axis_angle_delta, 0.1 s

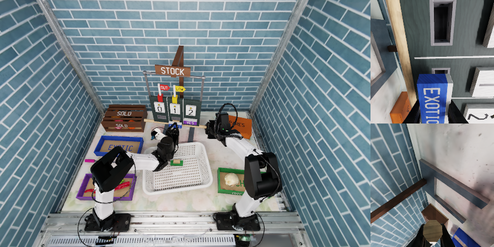R 460 -186 163, 71 33 -63, -69 10 -72, 18. L 436 -2 201, 99 -16 0, 0 -1 100, 33. Camera -126 -51 893, 64 -1 -76, -1 -100 1

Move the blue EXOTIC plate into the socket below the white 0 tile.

right gripper: 0.0
left position: -0.9 0.3 1.0; rotation: -0.37 -0.38 0.85 0.7; gripper: 0.0
